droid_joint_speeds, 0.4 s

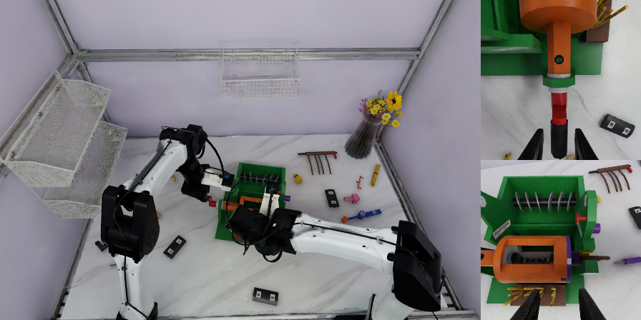R joints 63 97 74 -47 44 65, 272 -32 154, 72 -12 -69, -17 -99 -1, 36. L joints -16 116 105 -78 13 84, 364 157 133, -5 -23 -97, -98 18 1, 31. Camera -116 60 878, 64 -2 -77, -2 -100 0

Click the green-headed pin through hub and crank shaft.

[-0.13, -0.08, 0.04, -0.04, -0.13, -0.20, 0.54, 0.04, -0.04, 0.06, -0.07, -0.07, 0.02, 0.67]
